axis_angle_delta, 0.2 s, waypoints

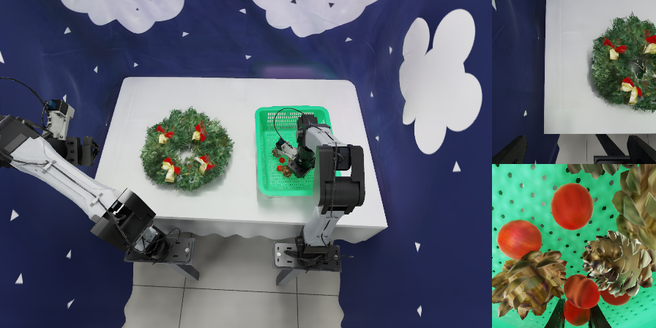R 282 -217 21, -3 0 -100, 73 -68 -2, 22. L 187 397 307, 56 -1 -83, -1 -100 1, 92. Camera -171 -43 953, 46 2 -89, 4 -100 1

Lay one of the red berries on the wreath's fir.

right position: 1.1 0.0 3.7; rotation: 0.11 -0.99 0.00 2.5; gripper: 0.0
